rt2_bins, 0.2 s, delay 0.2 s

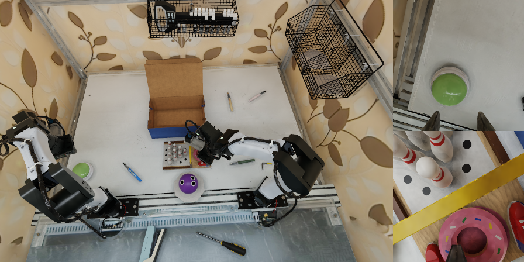R 196 -64 37, 15 38 -91, 87 -50 -7, 0. L 198 456 144, 16 6 -99, 34 -94 0, 38. Camera -141 -33 889, 48 -2 -88, -6 -100 -1

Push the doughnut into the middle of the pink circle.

0 129 125 127 124 127 127 255 128 128 128 128 128 128 150
